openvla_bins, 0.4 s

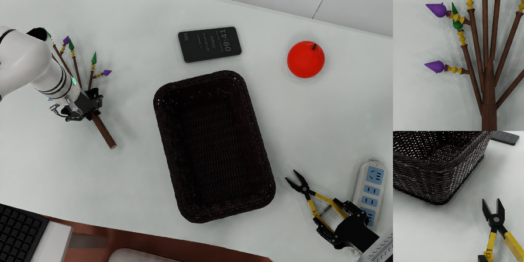R 272 170 943, -46 -39 80, 75 -66 11, 50. L -226 -40 997, 13 25 96, 82 -57 3, 15. Camera 1005, 0 -24 -97

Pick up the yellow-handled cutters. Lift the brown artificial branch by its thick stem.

134 120 101 143 127 110 191 155 129 93 138 170 169 0
